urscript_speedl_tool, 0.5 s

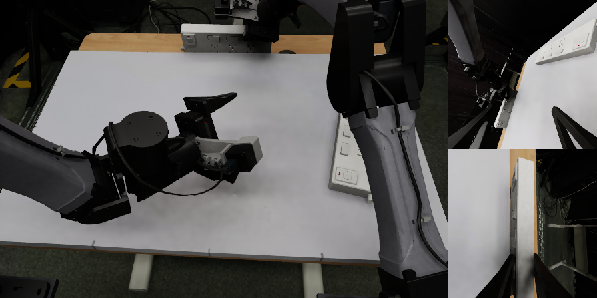R 36 483 670, -44 77 46, 6 -49 87, 31. L 7 428 346, 76 16 64, 23 84 -49, 92. Camera 552, -3 82 57, 100 4 0

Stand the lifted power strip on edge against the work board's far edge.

speedl(in_tool([-0.002, 0.013, 0.003, -0.07, 0.00, -0.03]), a=5) # right
rq_move(126) # right
speedl(in_tool([0.000, 0.001, 0.000, 0.00, 0.00, 0.00]), a=5) # left
rq_move(0) # left
